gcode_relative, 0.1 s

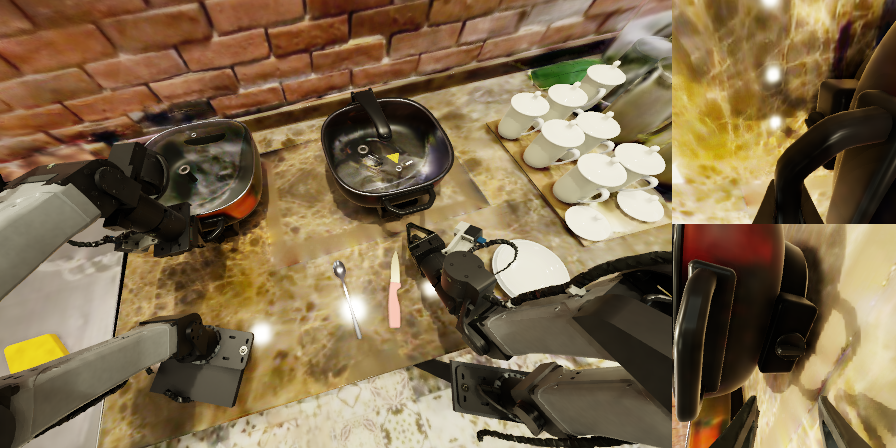R 296 -122 59, 86 37 -35, -18 -41 -89, 45. L 200 355 108, 8 2 -100, 93 36 8, 13. Camera 57 -1 567, 43 11 -90, 14 -99 -6

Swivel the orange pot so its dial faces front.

T1 G91 G1 X0.0 Y0.0 Z0.0 A0.0 B0.0 C0.0 S44.5
T2 G91 G1 X-0.2 Y-0.5 Z0.0 A0.0 B0.0 C0.0 S0.0
